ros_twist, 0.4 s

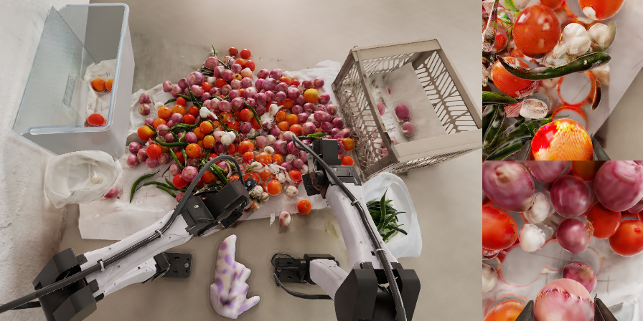R 265 -264 85, 23 -24 -94, 25 -92 29, 44. L 187 10 85, 31 -28 -91, -74 -68 -4, 40. Camera 53 -13 837, 34 0 -94, 4 -100 1

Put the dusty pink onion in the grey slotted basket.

right_twist: {linear: {x: 0.001, y: 0.000, z: -0.001}, angular: {x: 0.00, y: 0.00, z: 0.00}}
right_gripper: {position: 0.041}
left_twist: {linear: {x: 0.001, y: 0.001, z: -0.001}, angular: {x: 0.00, y: 0.00, z: 0.00}}
left_gripper: {position: 0.039}
